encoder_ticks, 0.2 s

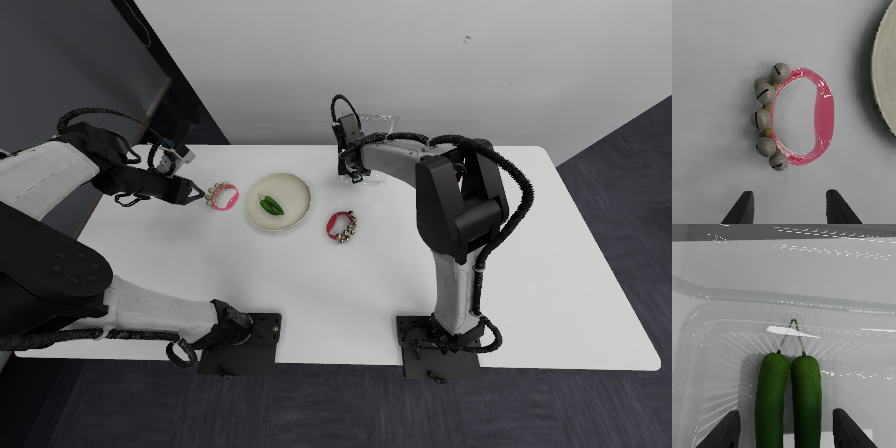R joints 27 130 96 -27 17 24, 505 -49 37, 55 -4 -84, -3 -100 3, 55. L joints 34 103 77 -50 20 51, 351 418 112, 39 -14 -91, -34 -94 0, 41. Camera 60 2 568, 39 2 -92, 2 -100 -1
2354,3528,3139,1746,2236,2320,55,2434,3216,2929,1480,2274,2632,41

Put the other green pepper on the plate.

2341,3570,3219,1638,2194,2321,55,2434,3216,2929,1480,2274,2632,40
